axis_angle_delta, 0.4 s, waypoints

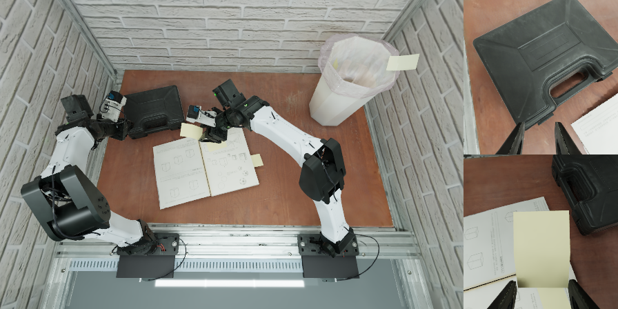R 358 126 147, 0 70 -72, 100 -3 -3, 50. L 400 406 129, 59 -21 -78, -32 -95 1, 33. Camera -12 37 844, 38 -1 -92, 0 -100 2

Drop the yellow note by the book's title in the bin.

right position: 0.1 0.0 0.8; rotation: 0.26 -0.96 0.14 1.0; gripper: 4.4
left position: 0.0 0.0 0.1; rotation: 0.72 -0.27 -0.64 0.6; gripper: 3.0
